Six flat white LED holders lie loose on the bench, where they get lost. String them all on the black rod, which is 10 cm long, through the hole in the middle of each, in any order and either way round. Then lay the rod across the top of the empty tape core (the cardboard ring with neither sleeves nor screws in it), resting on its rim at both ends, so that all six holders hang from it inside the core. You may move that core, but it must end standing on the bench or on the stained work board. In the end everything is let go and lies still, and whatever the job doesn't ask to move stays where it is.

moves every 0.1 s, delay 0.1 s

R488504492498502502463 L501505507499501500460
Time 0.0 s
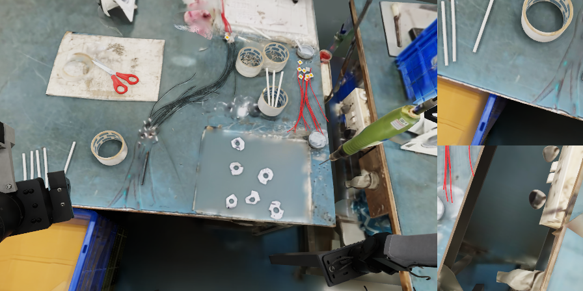C566 R642615328488589544596499527092 L442611275490586550597499523092

R477508483495505503463 L502511513498502499460
R468511474494507504480 L502517520496503499460
R465507468495509504500 L504521525496503498479
R467506466495511504500 L504521527496503499488
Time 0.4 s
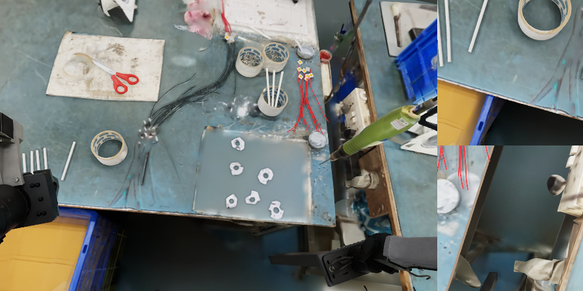C566 R635620323487592538597504525056 L443615278492588547598498520039

R478503475497510503500 L503514519
R480508474495510503500 L503514519498502500500
R480513471494511503500 L505516520498502499500
R476516464493512503500 L507521523497503499500
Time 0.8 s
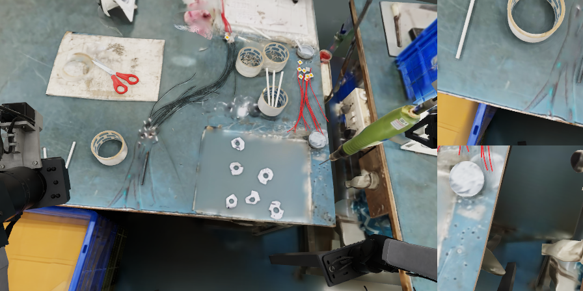C566 R627622315487593534598508517056 L445620284494590544599498517032

R482509472496510502500 L505518519497502499500
R486510472496511501500 L506518518497501500500
R487515469495512501500 L507518519498502500500
R484521463493512501500 L510522521497503499500
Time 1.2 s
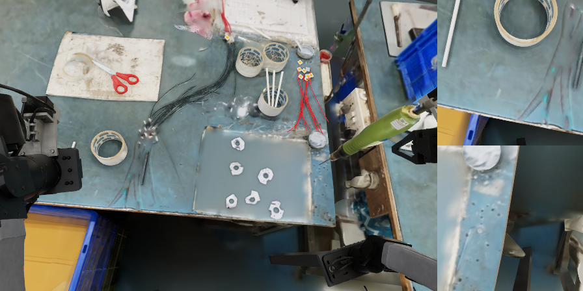C566 R621627306487595530599510509056 L447626290497591540599498513032

R488514471496510501500 L507519517497502499500
R492514472497511500500 L507520516497501500500
R493519469496512500500 L509520516497502500500
R492525463494513500500 L512524518496502500500
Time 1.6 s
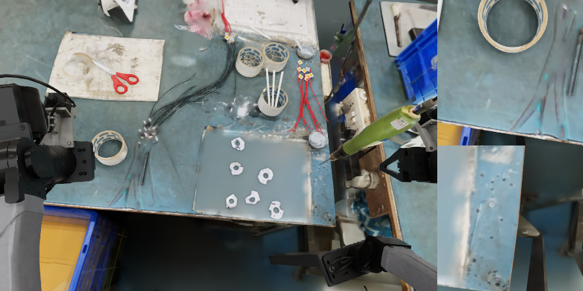C566 R616633297488596525599512501056 L449632295499593537599497510032

R495517472496511499500 L509520515496502500500
R493518475496511500500 L510522514496501500500
R490522474495512500500 L511522513497502500500
R486529469494513501500 L514526515496502500500
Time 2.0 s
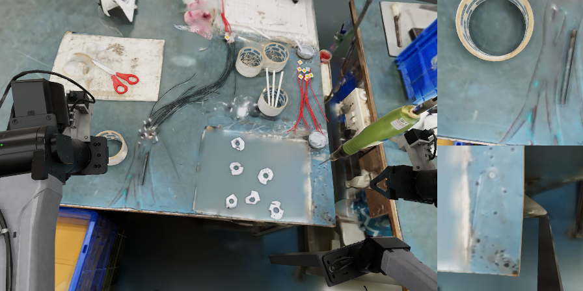C566 R613640288490597521599512493056 L453638299500594534600497507032

R491519477497512501500 L511522512496502500500
R486515481497513502500 L511522512496501500500
R479514483497513503500 L512523510496502500500
R471519479495511504500 L515527511496502500500
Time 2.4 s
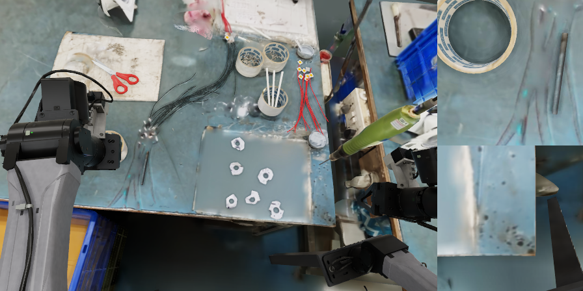C566 R607647280489598517598513487056 L457645303502595531600497503032

R481514485496513503500 L512523508496502500500
R480509486496514503500 L512524508496502501500
R475506484496513504500 L513524509496502501500
R468508478495510504500 L516529509495502501500
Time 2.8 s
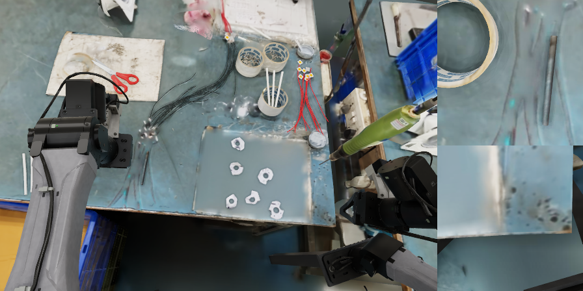C566 R598651274485598512597517483056 L461651306503596528600497500032

R478507484495511502500 L513525506495501501500
R476504488495513501500 L512525505495501501500
R472501489495512501500 L512525504496501501500
R464499485495509501500 L515529505495502501500
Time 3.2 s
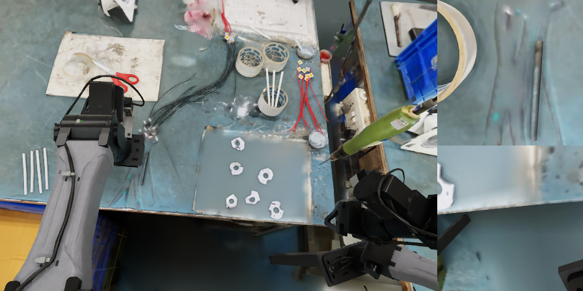C566 R588653268483598507596518479056 L466658308503597524600498497032

R472496491498509502500 L512525502495502501500
R469489504500510503500 L509523501495501501500
R466486514501509503500 L506522499494500501500
R460483518502506503500 L506525499493500501500
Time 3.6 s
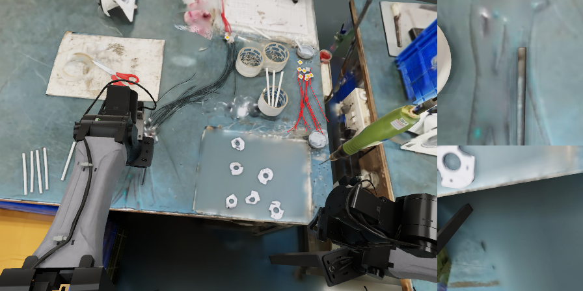C566 R578654265484599503595516474056 L469664309503598521600498494032

R470488514502504502500 L505522498494500501500
R473491517503502502500 L503518497495500501500
R474490522504502502500 L502514496495500501500
R468489530504502501500 L501516496494499501500
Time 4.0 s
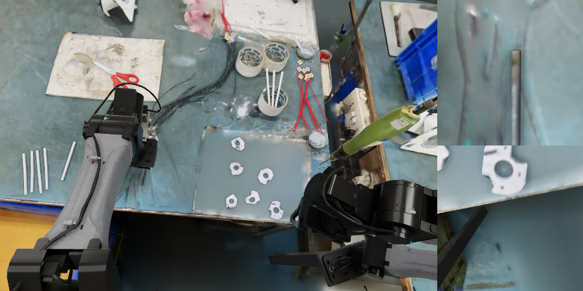C566 R568653269484599503594517470056 L470669310503598517600498493032

R475491525504501501500 L502516495494499501500
R477493528504501501500 L502512496495500500500
R478495530504500500500 L502507496497500500500
R473496537504500500500 L501505496
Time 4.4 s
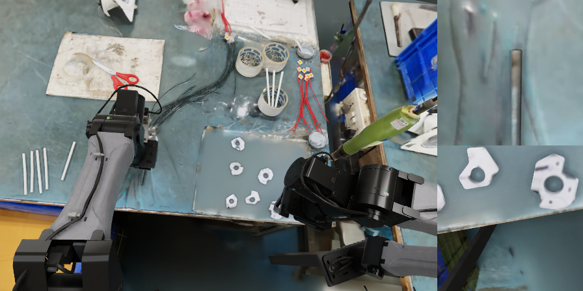C566 R558652276482598504593518469056 L470672309503599514600498494032

R480497529504499499500 L501505496
R481498530504499500500 L501505496497500500500
R481499532504499500500 L501505495497500500500
R477502539504499499500 L501505495497500500500
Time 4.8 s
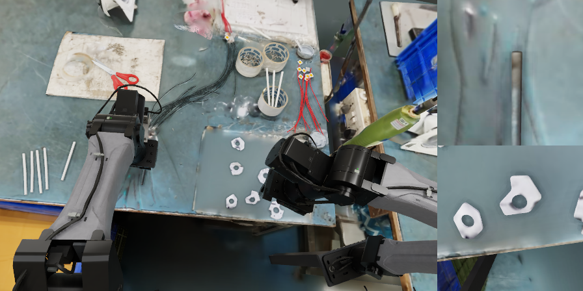C566 R550653285482598506593519468056 L470672310503599515600498494032

R482502531504499499500 L501506495497500500500
R483503531504499499500 L501506495497500500500
R484504534504499500500 L501505495497500500500
R482507541504499499500 L501505495496500500500
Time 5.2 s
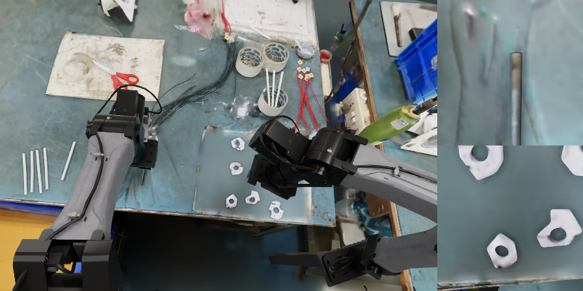C566 R543656294482598507593519468056 L470672310503599515600498494032

R487507533503499499500 L501505495496500500500
R488509532503499499500 L501505495497500500500
R488510532503499498500 L501505495497500501500
R488513534503499498500 L501505495497500500500
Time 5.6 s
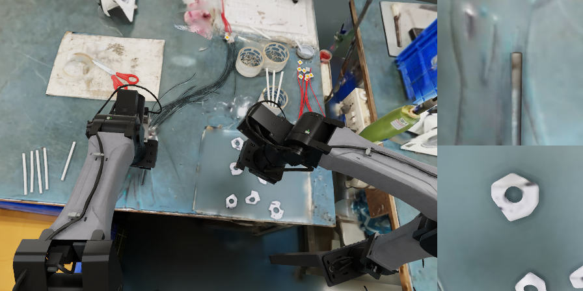C566 R538660304482598508593519468056 L470672310503599515600498494032

R492510527503499498500 L501505495496500500500
R497512519501499497500 L501505495496500500500
R499510515501499496500 L501505495496500500500
R499512514500499496500 L501505495497500500500
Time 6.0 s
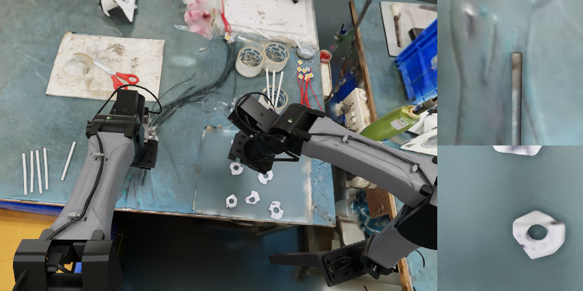C566 R535665310483598508593519468056 L470672310502599515600498494032

R501511511500499496500 L501505495497500500500
R503509509500500496500 L501505495497500500500
R503507507500500496500 L501505495497500500500
R503507507500500496500 L501505495497500500500
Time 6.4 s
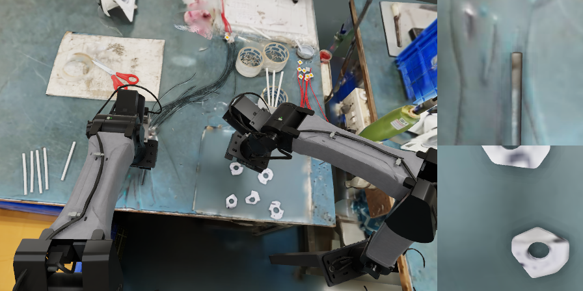C566 R534669312486599507594516468056 L470672310502599515600498494032

R503508507500500496500 L501505495497500500500
R503508506500500496500 L501505495497500500500
R504507507500500496500 L501504495497500500500
R503504506501500497500 L501503496
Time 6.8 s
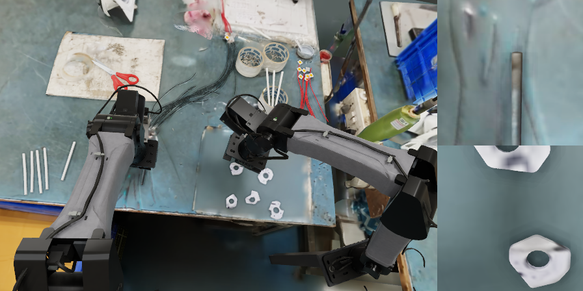C566 R534672312488599505594513468056 L470673310502599514600498494032

R503501507 L501502497
R503499506 L501501497
R504499506 L501501497
R504500506 L501501497
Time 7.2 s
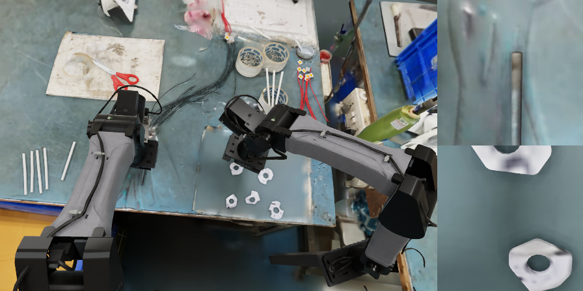C566 R534673312488599505594513468056 L471673310503599514600498494032

R504500506 L501501497
R504500506 L501501497
R505500505 L501501497
R505500505501500497500 L501501497
R504499505 L500501497
R504500504 L500501497
R504500504 L500501498
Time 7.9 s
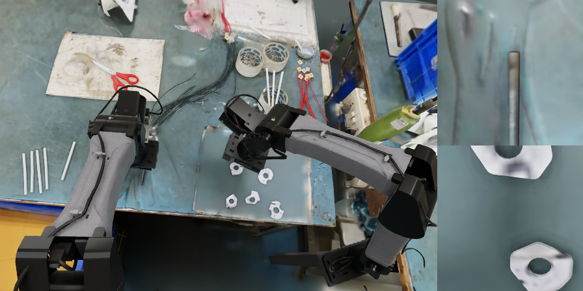C566 R534673312488599506594513468056 L471673310503599514600498494032

R505500503 L500500498
R505500503
R504500503
R504500503
R504500503
R505500502
R505500502
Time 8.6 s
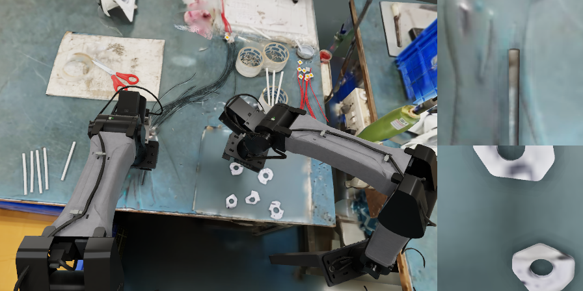C566 R534673313488599507594514468056 L471673309503599513600498494032

R505500501
R504500501
R504500501
R504500501
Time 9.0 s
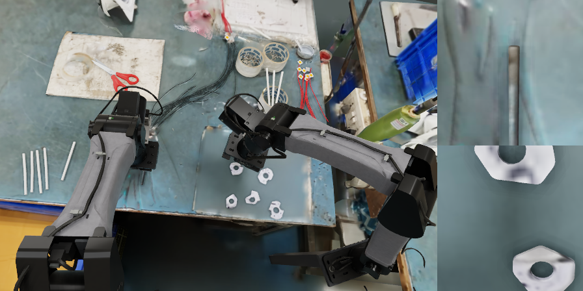C566 R534673313488599507594514468056 L471673309503599513600498494032

R505501500
R505501500
R505501500 L500503500499500501500
R505501500 L500506499
R505501500 L500507499498500501500
R505501500 L499507499498500501500
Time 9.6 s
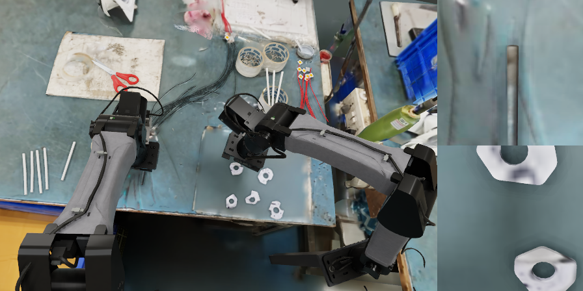C566 R534673313488599507594514468056 L471674309502599511600498494032

R505500500 L499508498497500501500
R504500499 L499508498
R503500498 L499508498498500501500
R503500498 L499507497498500501500
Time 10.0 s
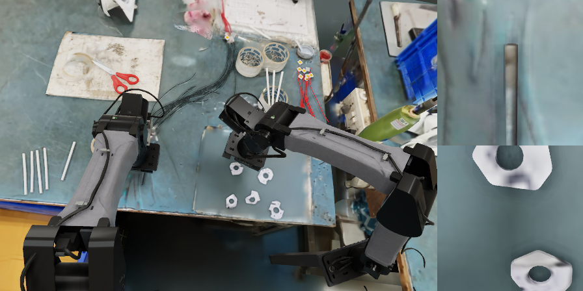C566 R534673314489599507594513468056 L471677308502600509600498494032

R502500498 L499508497497500501500
R502500498 L499510497497500501500
R502500498 L499510497497500500500
R502500498 L499508497
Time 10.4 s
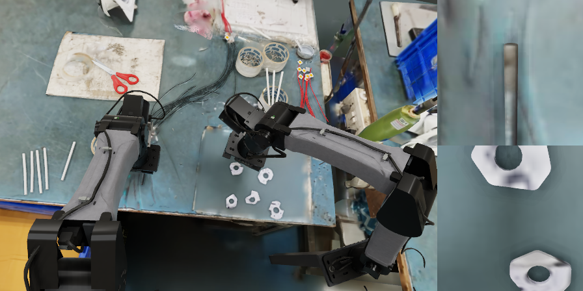C566 R535673314489599507594512468056 L471679308502600506600498494032

R502500498 L499507497498500500500
R502500499 L499508497497500500500
L499509497
L499510497497500500500
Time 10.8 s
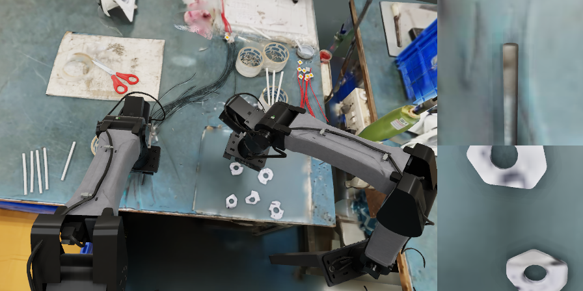C566 R535673313490599507594512468056 L471681307502600504600498494032

L499508497497500500500
L499506497
L499507497498500500500
L499507497498500501500
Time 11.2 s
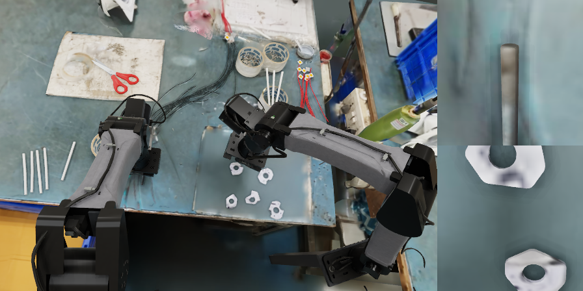C566 R535673313490599506594511468056 L471684306502600501600498494032

L499507497
L499508497497500500500
L499508497
L499509496497500500500
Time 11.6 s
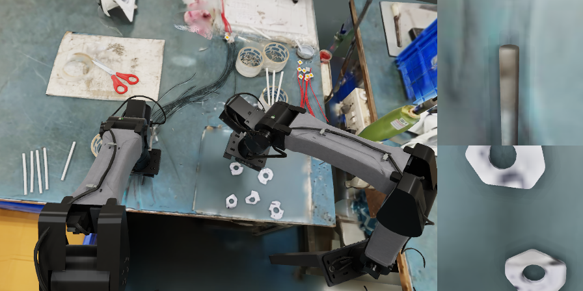C566 R535673313490599506594511468056 L471686306502600499600498494032

L499507497
L500500500500500500500
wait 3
L500500500500500500468
L500500500500500500468
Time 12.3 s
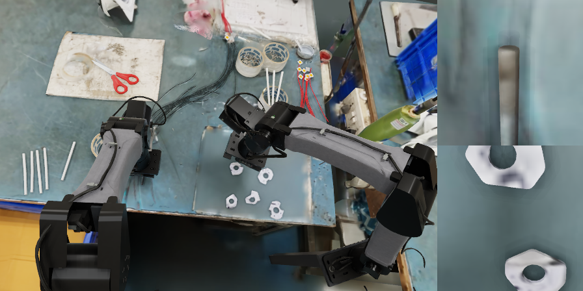C566 R535673313490599506594511468056 L471686306502600499600498494022

L499500500500500500488
L500500500500500500494
L500501500500500500494
L500500500500500500494
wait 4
R500503499499499499500
R500506498
R500507497498498498500
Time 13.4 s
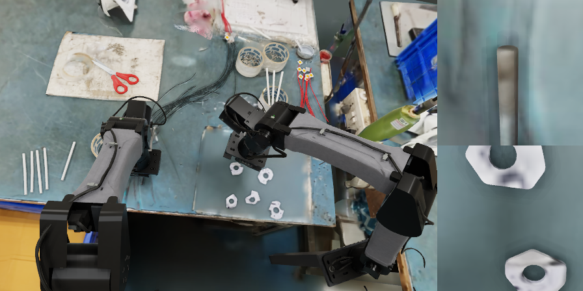C566 R535673313490599506594511468056 L471686306502600499600498494007

R500509496498498498500
R500510496498497498500
R500509496498498498500
R500508495498497498500
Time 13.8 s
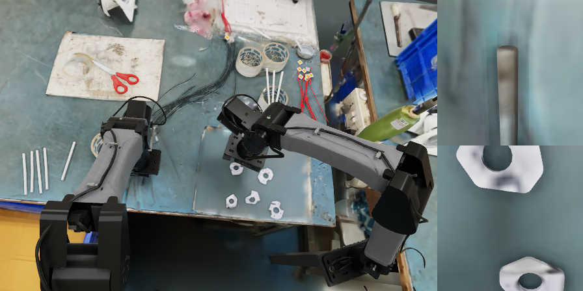C566 R535675313492600505595509470056 L471686306502600499600498494007

R499509494498497498500
R499508494498497498500
R499509494498498498500
R500509495498498498500
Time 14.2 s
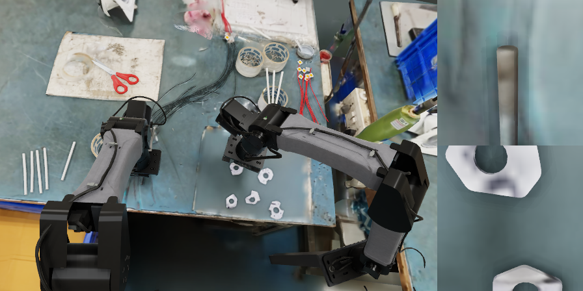C566 R536678313494600503595506471056 L471686306502600499600498494007

R500508495
R500508495498499498500
R499509494
R500510494498499498500
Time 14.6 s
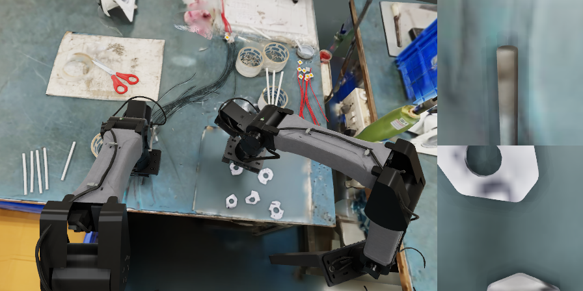C566 R536680313496600502596505471056 L471686306502600499600498494007

R500510494498499498500
R500510494498499498500
R500510494498499498500
R500510494498499498500
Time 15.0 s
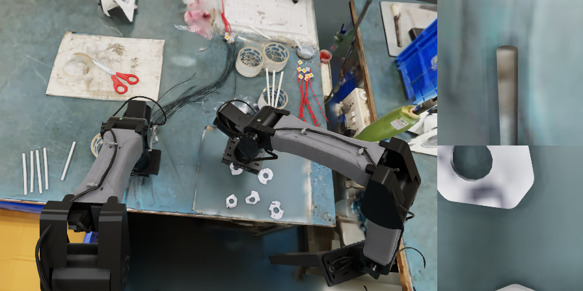C566 R537682312498600501596502471056 L471686306502600499600498494007

R501510495498499498500
R500509495
R500509495498499498500
R500509494
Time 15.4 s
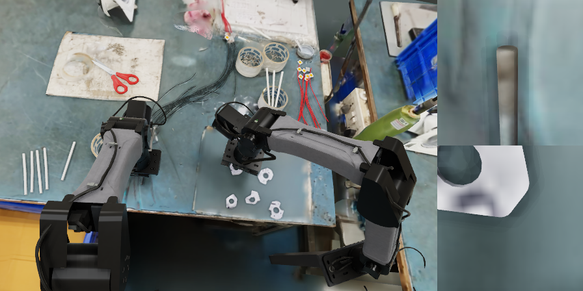C566 R537684312500600499596500471056 L471686306502600499600498494007

R500510494498499498500
R500509494
R500500500500500500500
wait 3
R500501499500500500495
R500501499500500500495
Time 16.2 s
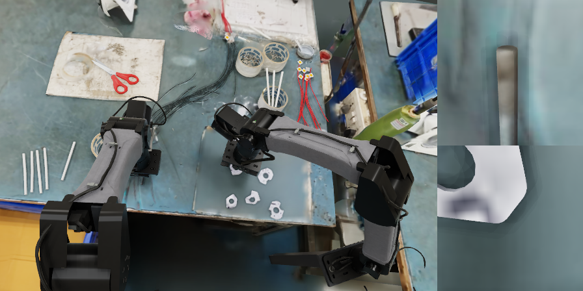C566 R537686312500600499596499472055 L471686306502600499600498494007

R500501499500500500492
R500501499500500500492
R500501499500500500492
R500501499500500500492
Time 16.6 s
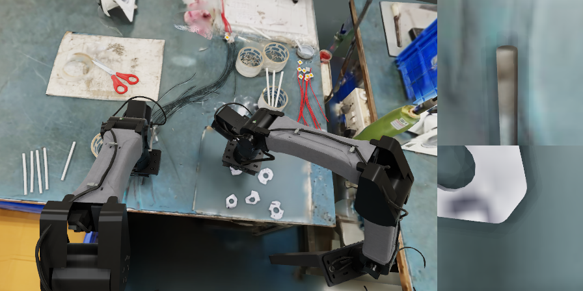C566 R537686312500600499596499472044 L471686306502600499600498494007

R500501499500500500492
R500501499500500500492
R500501499500500500495
R500501499500500500495
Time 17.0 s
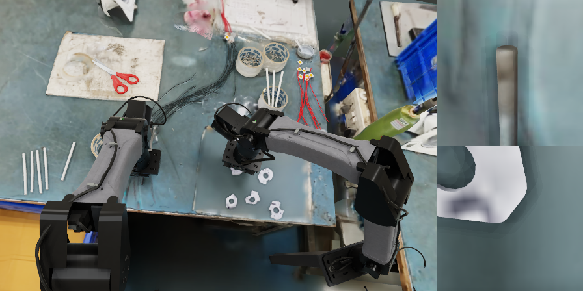C566 R537686312500600499596499472040 L471686306502600499600498494007

R500501499500500500506
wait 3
R499497500 L500487503504500500494
R499493501501500502500 L500474506508500500494
R498486502502500503500 L506463508515502498494
R496479502504500505500 L511452511521504496494
R495471503505501506500 L516452513526508493494
